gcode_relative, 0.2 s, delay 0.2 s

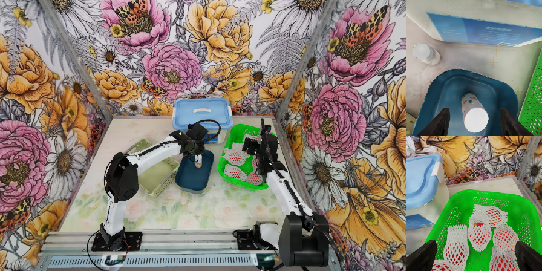R 385 -313 205, 89 -4 -45, -11 -99 -13, 92. L 393 -25 125, 49 -14 -86, 4 -98 19, 59. Camera -142 -55 879, 64 -1 -77, -1 -100 1

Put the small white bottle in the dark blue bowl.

T2 G91 G1 X7.8 Y11.2 Z-5.0 A-2.3 B-1.9 C7.0 S59.8
